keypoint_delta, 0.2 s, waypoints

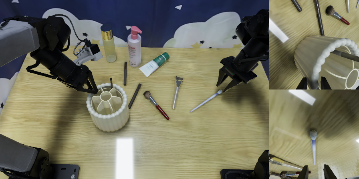R 302 551 359, -26 95 -17, 54 0 -84, 26. L -138 499 316, 53 84 -10, 69 -50 -52, 24. Camera 616, -1 85 53, 100 1 0

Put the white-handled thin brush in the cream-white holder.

R495523510497500520502506513 L500500500497502502503498498
